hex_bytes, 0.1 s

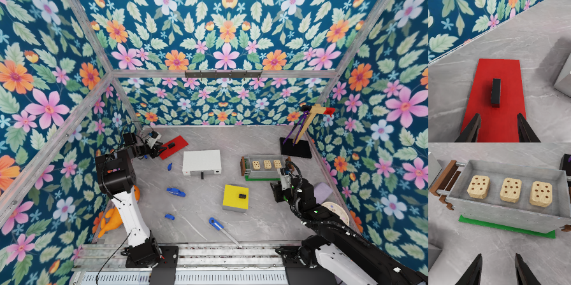R 292 699 317, -18 61 77, 98 1 22, 36. L -305 738 574, 65 46 60, 68 2 -74, 43. Camera 804, 0 77 63, 100 0 0

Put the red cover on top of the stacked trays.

7ED7F88028058097FD9B27EB7E57FF7F18168068A3
